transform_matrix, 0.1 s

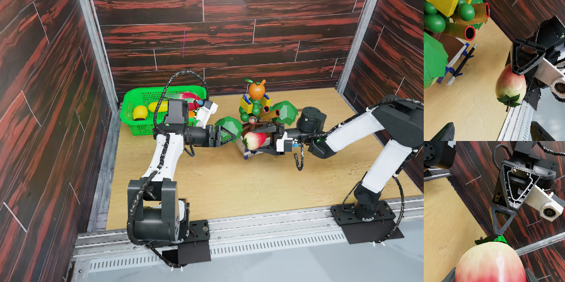R 189 34 204, -3 100 0, 50 1 87, 56. L 193 131 227, 24 -89 -37, -67 -43 60, 74. Camera -462 256 835, 72 -9 -68, -12 -99 0
right matrix: -0.868 0.496 -0.027 0.189 -0.024 0.013 1.000 0.034 0.496 0.868 0.000 0.204; gripper: 0.056
left matrix: 0.700 -0.671 0.245 0.193 -0.104 -0.435 -0.895 0.131 0.707 0.600 -0.374 0.227; gripper: 0.074

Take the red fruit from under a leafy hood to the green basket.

right matrix: -0.868 0.495 -0.027 0.189 -0.024 0.013 1.000 0.033 0.496 0.869 0.001 0.204; gripper: 0.045
left matrix: 0.627 -0.765 0.148 0.185 -0.241 -0.370 -0.897 0.119 0.741 0.527 -0.416 0.234; gripper: 0.075
